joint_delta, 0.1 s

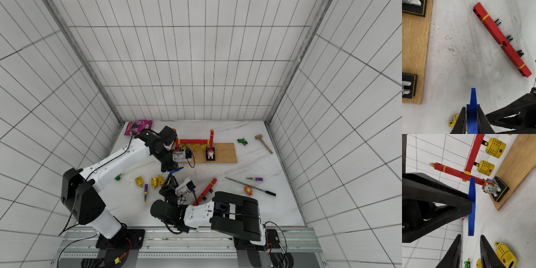R joints 80 112 54 38 70 90, 231 87 133, 98 14 -12, -7 -35 -93, 23. L joints -33 99 88 -69 18 45, 269 63 150, -5 -34 -94, -98 -17 11, 15. Camera -47 -62 794, 64 1 -77, 0 -100 -1

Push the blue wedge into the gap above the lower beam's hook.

R498507505510497492499 L500500500500500500485
